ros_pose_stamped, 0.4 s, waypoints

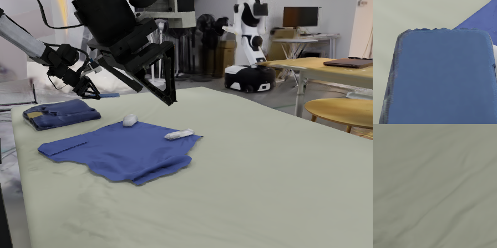R 276 -392 316, 50 1 -87, 3 -100 0, 92. L 415 477 127, 76 -19 -62, -25 -97 -1, 76. Camera 103 -792 402, 48 83 -30, 87 -50 0
right_pose: {position: {x: 0.2760, y: -0.3922, z: 0.3164}, orientation: {x: -0.966, y: -0.014, z: -0.259, w: 0.002}}
right_gripper: {position: 0.0918}
left_pose: {position: {x: 0.4147, y: 0.4774, z: 0.1271}, orientation: {x: 0.893, y: -0.115, z: 0.431, w: 0.050}}
left_gripper: {position: 0.0760}

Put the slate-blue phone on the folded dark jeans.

right_pose: {position: {x: 0.2761, y: -0.3921, z: 0.3166}, orientation: {x: -0.966, y: -0.014, z: -0.259, w: 0.002}}
left_pose: {position: {x: 0.3304, y: 0.5639, z: 0.1163}, orientation: {x: 0.905, y: 0.079, z: 0.416, w: -0.030}}
left_gripper: {position: 0.0703}
